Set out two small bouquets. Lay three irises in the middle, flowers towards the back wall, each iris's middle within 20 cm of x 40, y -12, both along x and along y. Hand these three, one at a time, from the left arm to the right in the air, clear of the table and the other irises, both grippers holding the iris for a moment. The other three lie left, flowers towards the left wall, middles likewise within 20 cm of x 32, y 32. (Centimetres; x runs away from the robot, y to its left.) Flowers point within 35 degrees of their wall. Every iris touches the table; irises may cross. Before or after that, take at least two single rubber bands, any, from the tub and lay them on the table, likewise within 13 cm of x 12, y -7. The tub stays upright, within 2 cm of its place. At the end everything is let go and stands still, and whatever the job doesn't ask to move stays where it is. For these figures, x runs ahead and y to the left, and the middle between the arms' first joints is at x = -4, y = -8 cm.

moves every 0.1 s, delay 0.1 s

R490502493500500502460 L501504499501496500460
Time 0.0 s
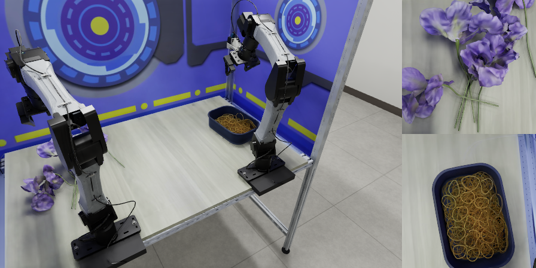C535 R540614521476586545587499550092 L388617428475588540585501553092

R480505486499500505460 L502508499502492500460
R471505479499501508460 L503510497503488500460
R468502475500503510475 L506508496505486501468
R467502474500505510486 L506506496506485501480
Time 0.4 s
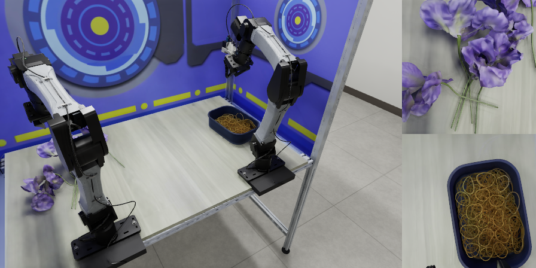C535 R533617516471586541585503553036 L388622428474589537581499558034

R468503475499506510500 L506507496506484501495
R469504476498507510500 L505509496505483501500
R469505476498507511500 L505510496505482501500
R478502483499507509500 L503505496504485501500
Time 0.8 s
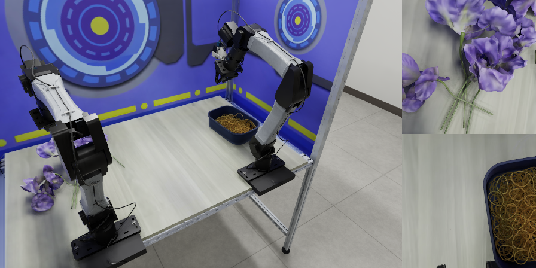C535 R521619507463584540584511554029 L390626428468587537572497569022

R478502482498507509500 L502505496505485501500
R474502481499507509500 L502506496506484502500
R469504477498506510500 L503509496506483501500
R479503484499507508500 L502505496505486501500
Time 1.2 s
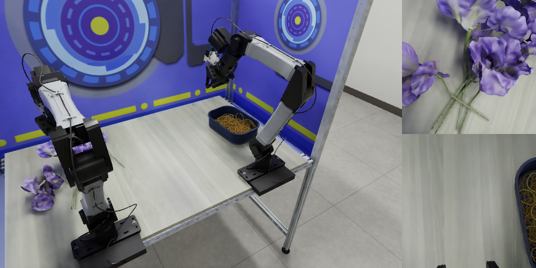C535 R511622500456581538583519553029 L391631427463587534562496578022

R480502484499508508500 L501505496505485501500
R476502482499507509500 L502506497505484502500
R470503478499506511500 L503508496506483502500
R479502485499507509500 L501504496505485502500
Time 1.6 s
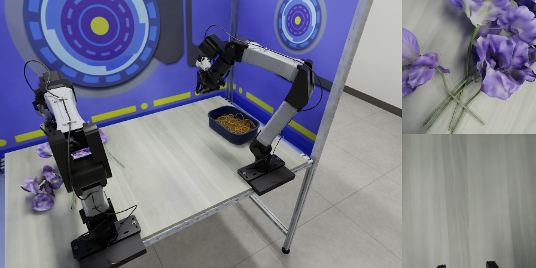C535 R501624492451578538581527552029 L393635427459586531551493586022

R480503485498507508500 L500505496505485502500
R475502484498507509500 L501506497506484502500
R469505480498506510500 L502509496506483502500
R477506486498506507500 L501504496506485502500
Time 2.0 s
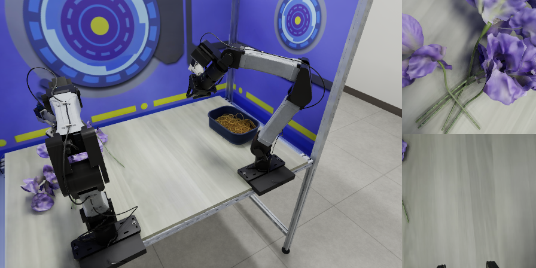C535 R492625485443574537579535550029 L394639426455585527539492592022

R477509486498506506500 L500504496506485502500
R473507484499506507500 L500505497506484503500
R468508480498505508500 L501509496506483502500
R477508486498506506500 L500505497506485503500
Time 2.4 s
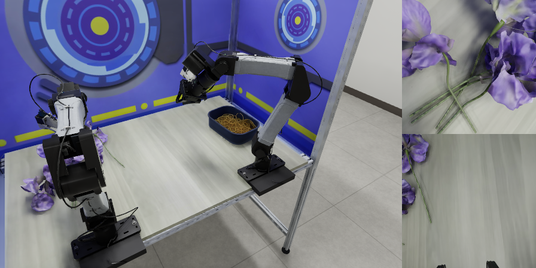C535 R482627478438570536576543549029 L395643425452585523527489596022

R477508487498506506500 L500505497506485503500
R473507484499506507500 L500505498507484503500
R467508480499505508500 L501508497507482502500
R477509485499505506500 L499505497506485502500
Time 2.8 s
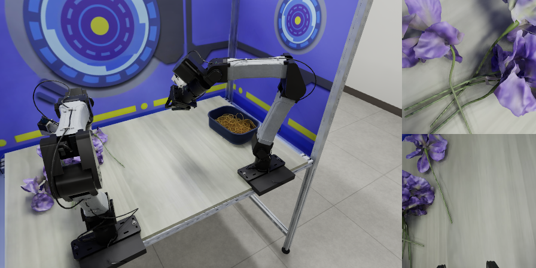C535 R472629471433565535573550547029 L397647425449584519514487598022

R477508486499505506500 L498507498506484502500
R473507484499505507500 L497510498506483502500
R468508480499504508500 L498514498505482502500
R470509481498504507500 L496519498506480502500
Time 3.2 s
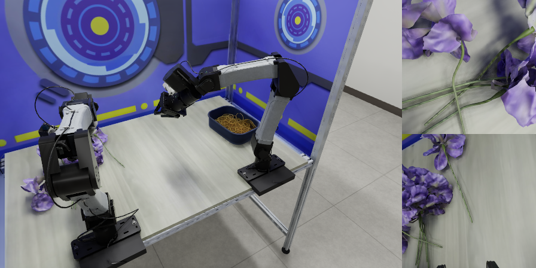C535 R463632464429561535570556545029 L397651424446583514499483598022

R472506483498505508500 L493523498507478502500
R482502491499505506500 L493526497505481502500
R491498497500504504500 L494524497504485502500
R497493501500504503500 L495520498503489503500
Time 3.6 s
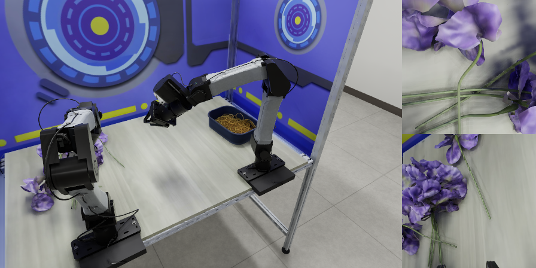C535 R455636458426558534567560543029 L396660424444583507481478596022

R497492501501503503500 L496514498503492503500
R497493500501502503500 L497511498502494503500
R497493500501502503500 L498509499501496502500
R497493500500502502500 L498508500500498502500
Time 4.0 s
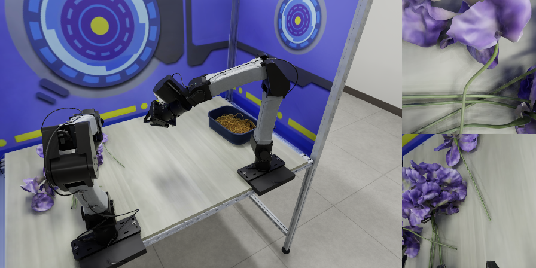C535 R455636459426557536568561542029 L395666423443582505474476593022

R497494500 L498508501
R497493500 L498507500
R497493500 L498508499
R497493500 L498506500
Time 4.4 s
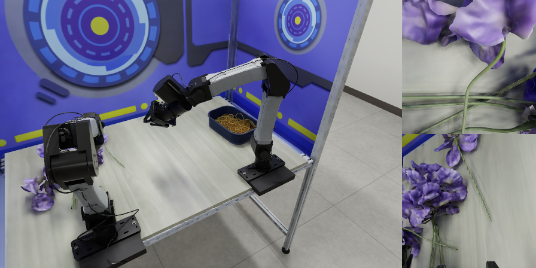C535 R455636459426557536568561542029 L395669423443582505473476593022

R497493500 L498503500
R497493500
R497493500
R497493500
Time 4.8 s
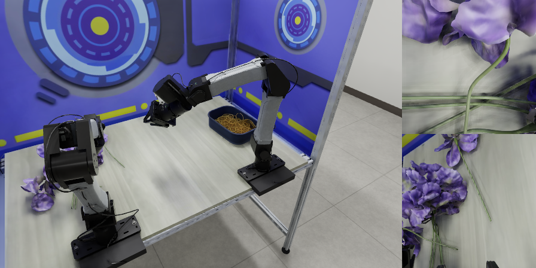C535 R455636459426557536568561542029 L395670423443582504473476593022

R497493500
R497494500
R498495500
R498496499
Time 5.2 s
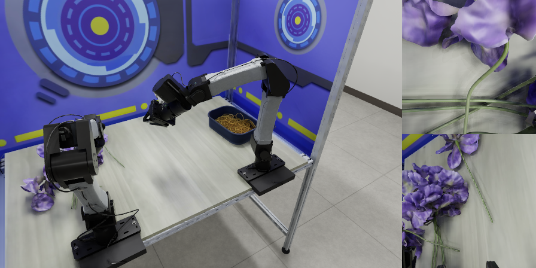C535 R455635459426557537568561541029 L395670423442581504473476593022

R498496499
R499497499
R499497500
R499497500
R499497500
R499497500
R499497500
R499497500
R499498500
hold
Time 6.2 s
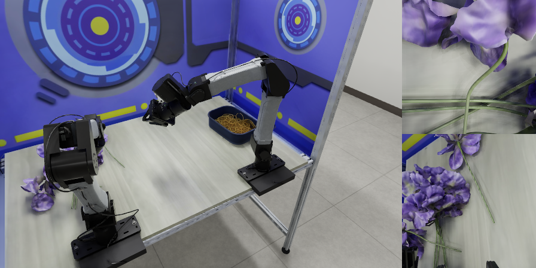C535 R454634459426556537567562541029 L395670423441581504473476593022

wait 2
L496505499
L491509499501502500500
L487517498
L486522497498504499500
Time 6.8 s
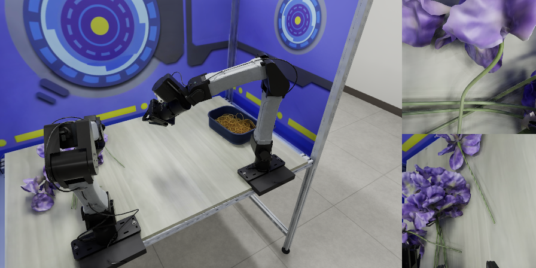C535 R454634459426556537567562541029 L393672424440580507474472592022

L491518496496504498500
L494517496496504497500
L494515500498503498500
L495516500498502498500
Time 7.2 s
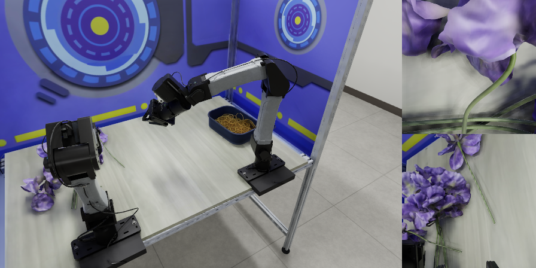C535 R454634459426556537567562541029 L390677424440580508476473593022

L496515499497501498500
L497510498498501498500
L497509498
L497508499
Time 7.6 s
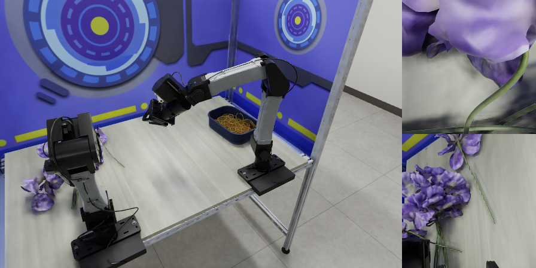C535 R454634459426556537567562541029 L389681425440580508477474594022

L497510499
L497510499
L497508499
L497505498
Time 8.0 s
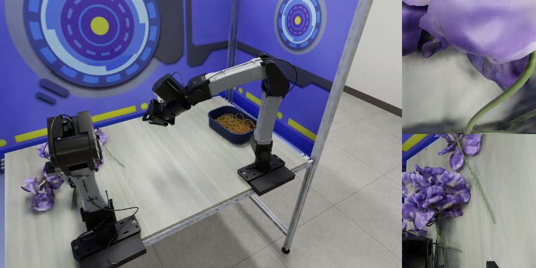C535 R454634459426556537567562541029 L388684425441580508477474594022

L498503498
L498502498
L498502498
L498502498
L498502498
L498502498
L498501498
L498501498
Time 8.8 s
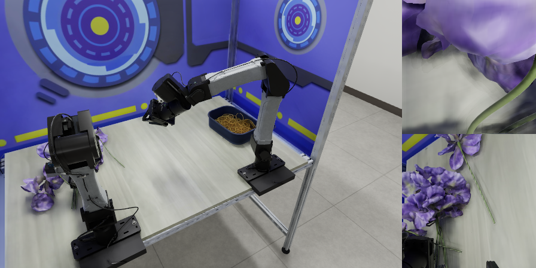C535 R454634459426556537567562541029 L388685425441580507477474594022

hold
hold
hold
hold
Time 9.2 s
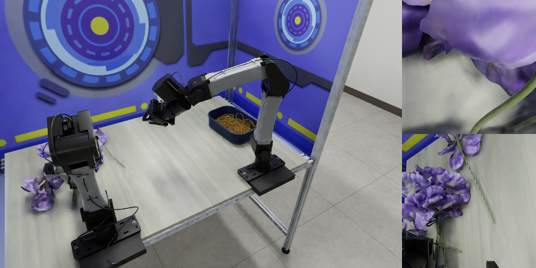C535 R454634459426556537567562541028 L388685425441581507477475594022

L500500500500500499478
L500500500500500500478
L500500500500500500494
hold
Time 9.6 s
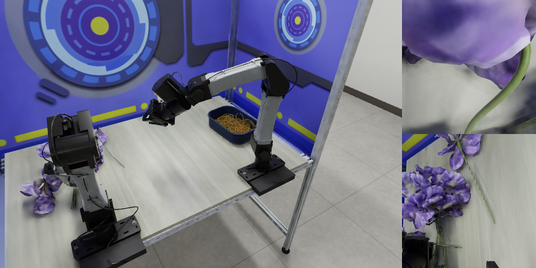C535 R454634459426556537567562541028 L388685425442581507477475594000

L497487507503500501500
L494474514505500502500
L492463521507500503500
L491453521508500503500
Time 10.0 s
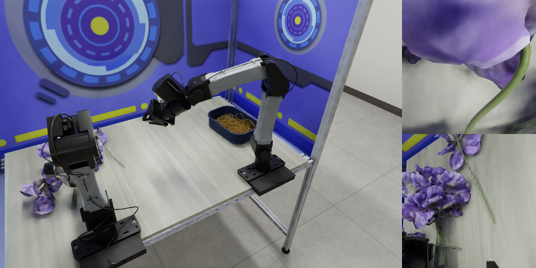C535 R454634459426556537567562541028 L388684425443582506477477595000

L494450515506500503500
L496447508505500502500
L496444507505500502500
L496446508505501502500
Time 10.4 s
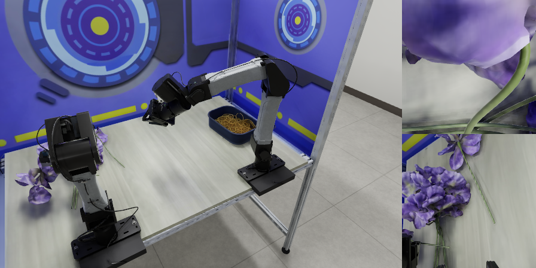C535 R454634459426556537567562541028 L388672426443582505477478595000

L497446507505503501500
L498445505505506501500
L498447505506507501500
L501446507507513500500
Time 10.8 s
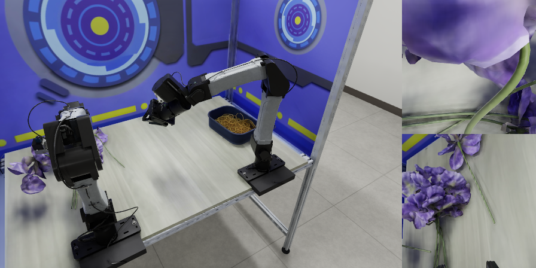C535 R454634459426556537567562541028 L388659425445583506479479596000

L504447507507518498500
L512453514507523497500
L520460521508526497500
L529474528507527496500
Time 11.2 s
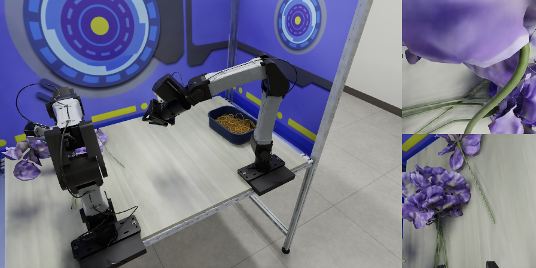C535 R454634459426556537567562541028 L389646426450585518493476597000

L535483533507527496500
L530486527506521497500
L530486529507519497500
L532487532507520497500
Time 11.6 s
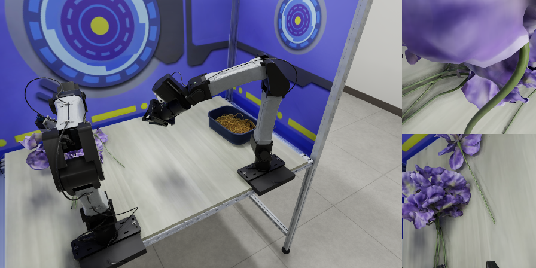C535 R454634459426556537567562541028 L398645432460587530514474595000

L527487529507517498500
L529488530507518497500
L532489533507519496500
L529489529506517497500
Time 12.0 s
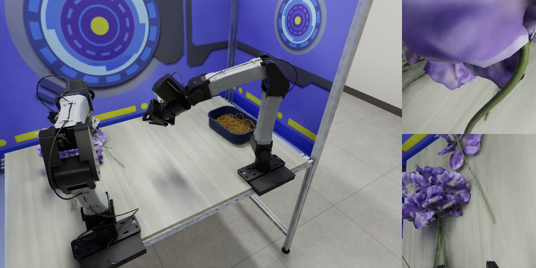C535 R454634459426556537567562541028 L406645440469587539529470591000

L531489530506518496500
L534487532507520496500
L530487529507518497500
L532488529506519496500
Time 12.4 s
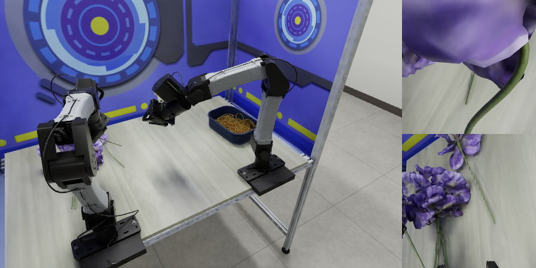C535 R454634459426556537567562541028 L414646448481587545543466584000

L535487532507520496500
L532487529506518496500
L534488528506519496500
L535487530507520495500
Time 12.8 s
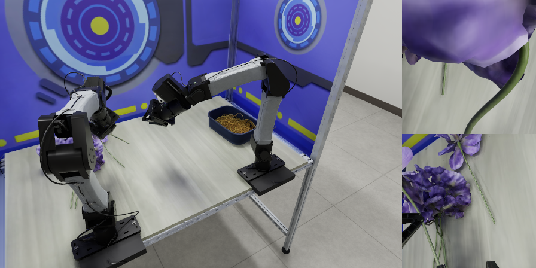C535 R454634459426556537567562541028 L422647455492587549555463575000

L533487528507518496500
L531487525506517496500
L528486523506515496500
L526485522506514496500
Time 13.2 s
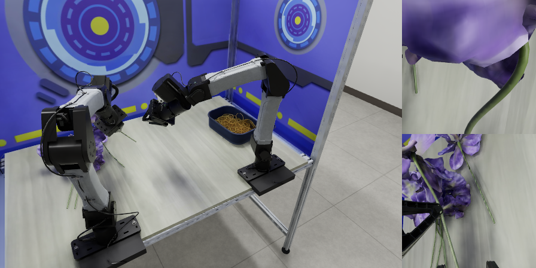C535 R454634459426556537567562541028 L429648461503586551565459564000

L524486519506513497500
L520485516506510497500
L518484515506509498500
L517484515506508498500
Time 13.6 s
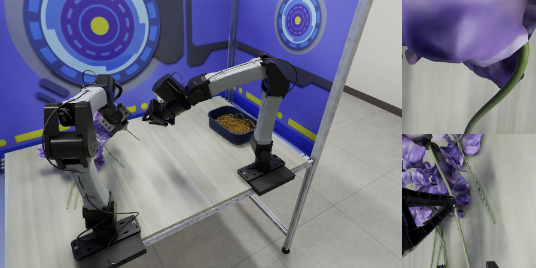C535 R454634459426556537567562541028 L433649465510585552569457558000

L517484515506508498500
L517485514505508498500
L517485514505508498500
L515485513505507498500
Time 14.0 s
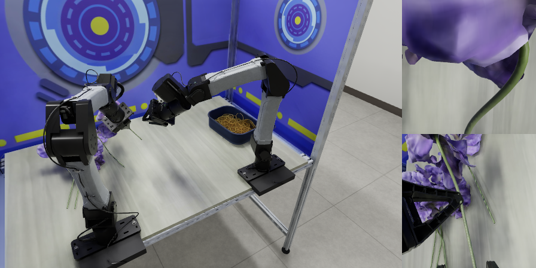C535 R454634459426556537567562541028 L436649467514584552572456554000

L513485511505505498500
L511484510505504499500
L510484509505504499500
L510485509505503499500
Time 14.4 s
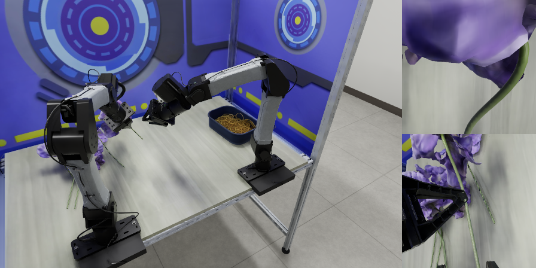C535 R454634459426556537567562541028 L437649468515584552573455552000

L509485508505503499500
L509485508505503499500
L509486508505503499500
L509486508505503499500
L509486507504503499500
L509486507504503499500
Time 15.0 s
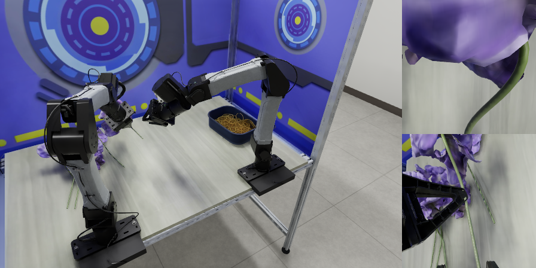C535 R454634459426556537567562541028 L437648468516584552573455551000

L509486507504503499500
L509486507504503499500
L509486507504503499500
L509486507504503499500
L507489505503502499500
L504494503
L502497501
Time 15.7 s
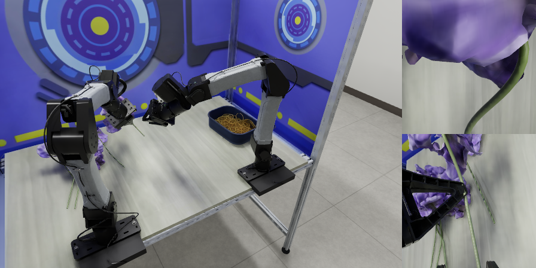C535 R454634459426556537567562541028 L438646470517582554574453548000

L502498501
L502498501
L502498501
L501498501
L501498501
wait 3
L506496499498502498500
L512492497495503496500
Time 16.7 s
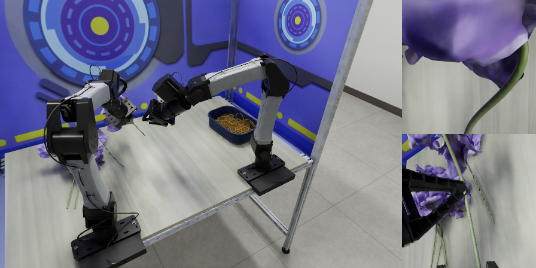C535 R454634459426556537567562541028 L439645470518582554574453548000

L519486497493505495500
L523482497493506494500
L524481500494505494500
L523481501495504494500
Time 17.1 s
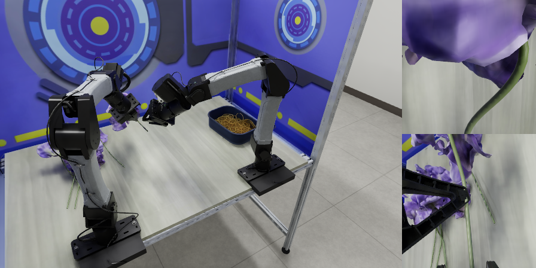C535 R454634459426556537567562541028 L445640469524586546575454547000

L518484503496502496500
L513487503498500497500
L506493502
L502498500
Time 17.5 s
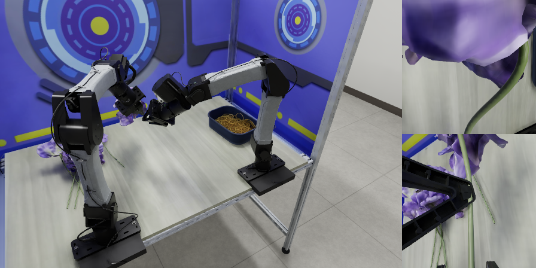C535 R454634459426556537567562541028 L451635470529586542575452546000

R500500500501500501472
R500500500501500501472 L500502499
R500500500501500500492 L500502499
L501503499
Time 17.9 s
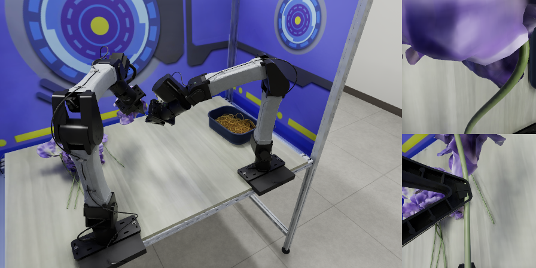C535 R454634459426556537568562541002 L451634470529586543575452546000

L501503499
L501503499
L501503499
L501503499
L501503499
L501503499
L501503499499500499524
L501503499499500499524
L500503499499500500515
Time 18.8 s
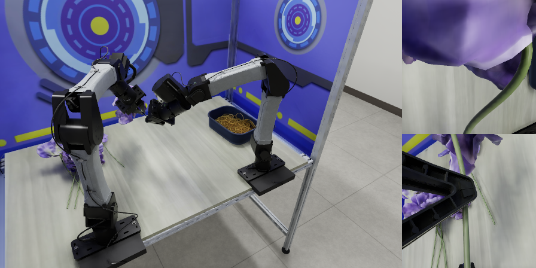C535 R454634459426555537567562541001 L451634470529586542574452547015

R502502502 L499502499
R502502502 L498501499
R502502502 L498501499
R502502502 L493494495
R502502502 L489487491
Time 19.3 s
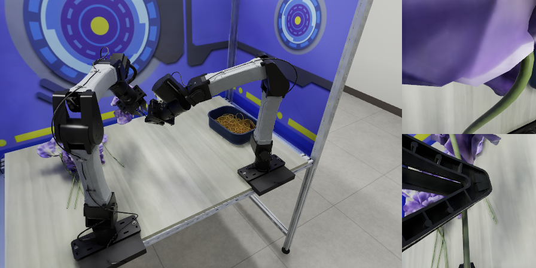C535 R454634458425555537566562542001 L452635470530586541573452548023

R501502502 L478483484502501504487
R501502502 L469479480505503506487
R501502502 L471480484506502506493
R507505511 L464487481507502510500
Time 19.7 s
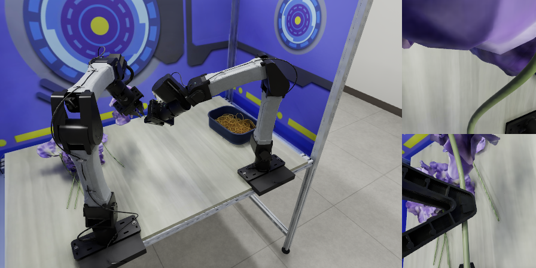C535 R453633457424555535565563543001 L450633465533587536574453548011

R513507521502503499500 L458496477507502513500
R517509526503504500500 L454505470505502514500
R521506530504502501500 L457512468503504515500
R524505532504501502500 L459516468502505515500
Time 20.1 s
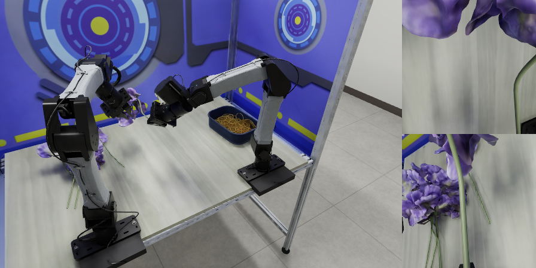C535 R456637461425555537566561543001 L440633458527588539577456546011

R527507534504500501500 L459518468502505515500
R521506523503499500500 L468513474503504513500
R520508522503498499500 L468512475503505513500
R521510525503497500500 L466513474503505514500
